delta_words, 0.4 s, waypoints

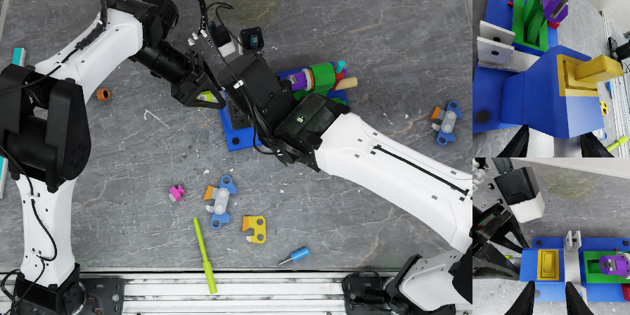R 33 641 342, -16 70 69, 97 0 22, 32. L -29 719 368, 75 60 -28, 14 -56 -82, 50. Camera 815, 1 95 32, 100 -1 0

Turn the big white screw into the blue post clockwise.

R right 0 open 1 L right 1 up 11 near 3 tipnear 11 ccw 1 tipright 5 close 6
